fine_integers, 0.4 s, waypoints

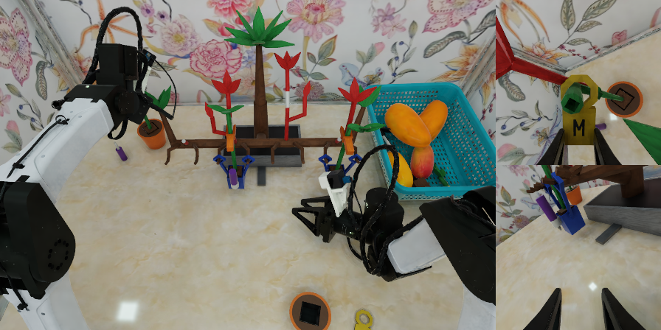R 355 -79 54, 47 85 -24, 75 -53 -40, 35. L 552 338 217, 70 39 -59, -8 -78 -62, 29. Camera -2 -1 710, 59 7 -80, 4 -100 -5
35488,-7877,5412,-18743,-6189,-11377,3497,55188,33816,21726,-23450,4316,-9264,2899

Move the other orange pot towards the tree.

25207,-10218,3398,-21363,-7750,-7733,9295,55140,33847,22398,-23437,4426,-9321,4786
